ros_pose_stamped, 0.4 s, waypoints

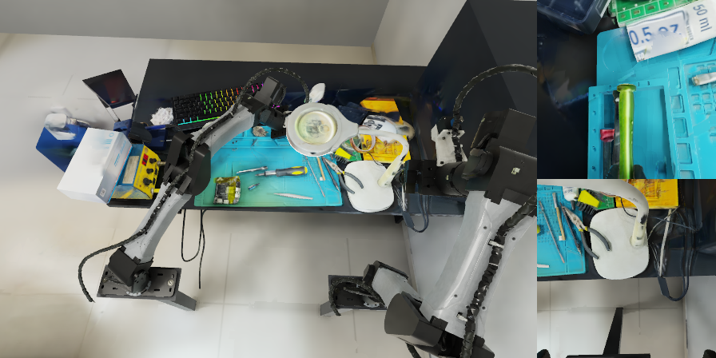R 190 -358 298, 46 -1 -89, -2 -100 0, 93. L 499 -108 40, 21 -65 -73, -96 -1 -27, 10. Camera -118 -35 849, 47 1 -88, 4 -100 1
right_pose: {position: {x: 0.1896, y: -0.3578, z: 0.2985}, orientation: {x: 0.971, y: -0.008, z: 0.238, w: 0.004}}
right_gripper: {position: 0.0932}
left_pose: {position: {x: 0.4992, y: -0.1080, z: 0.0395}, orientation: {x: 0.624, y: -0.689, z: 0.336, w: 0.152}}
left_gripper: {position: 0.0102}

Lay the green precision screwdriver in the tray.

right_pose: {position: {x: 0.1895, y: -0.3577, z: 0.2986}, orientation: {x: 0.971, y: -0.008, z: 0.238, w: 0.004}}
left_pose: {position: {x: 0.4969, y: -0.1048, z: 0.0213}, orientation: {x: 0.629, y: -0.689, z: 0.324, w: 0.157}}
left_gripper: {position: 0.0058}
